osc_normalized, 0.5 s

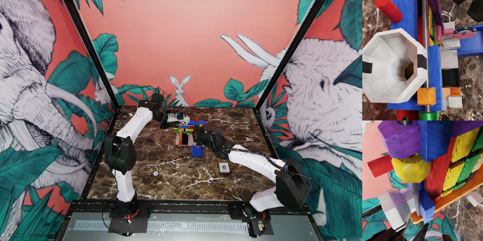R 357 -21 211, 78 46 -43, -50 3 -87, 32. L 408 82 198, 19 -65 -74, -95 6 -29, 29. Camera -129 56 874, 64 -1 -77, 1 -100 1

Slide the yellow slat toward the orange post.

[0.000, 0.000, 0.000, 0.000, 0.000, 0.000, 0.36, -0.008, 0.009, -0.005, 0.017, 0.007, 0.006, 0.39]
